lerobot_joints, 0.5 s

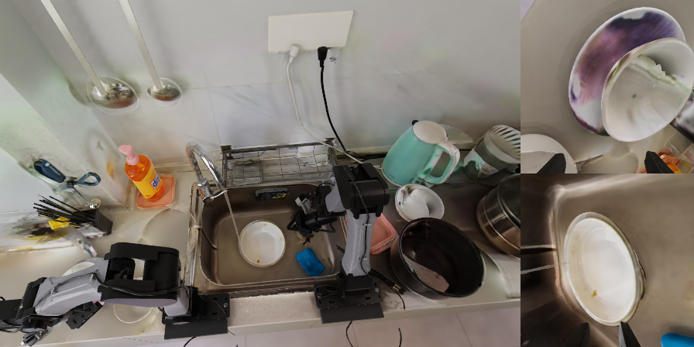R joints 1 120 37 3 -41 5, 270 -109 -75, 12 67 -74, 2 -74 -67, 25. L joints 93 82 58 -53 20 -41, 38 517 119, 32 23 -92, 68 62 39, 64. Camera -141 26 902, 57 -3 -82, -9 -100 -3
{"right_j1.pos": 0.8, "right_j2.pos": 119.7, "right_j3.pos": 37.0, "right_j4.pos": 2.6, "right_j5.pos": -41.0, "right_j6.pos": 5.2, "right_grip.pos": 27, "left_j1.pos": 92.8, "left_j2.pos": 81.9, "left_j3.pos": 58.1, "left_j4.pos": -52.6, "left_j5.pos": 19.9, "left_j6.pos": -41.1, "left_grip.pos": 69}

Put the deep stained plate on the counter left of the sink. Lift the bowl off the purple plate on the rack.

{"right_j1.pos": 0.6, "right_j2.pos": 131.5, "right_j3.pos": 34.9, "right_j4.pos": 12.9, "right_j5.pos": -44.9, "right_j6.pos": 8.4, "right_grip.pos": 29, "left_j1.pos": 92.0, "left_j2.pos": 83.5, "left_j3.pos": 58.2, "left_j4.pos": -50.2, "left_j5.pos": 16.6, "left_j6.pos": -42.4, "left_grip.pos": 70}
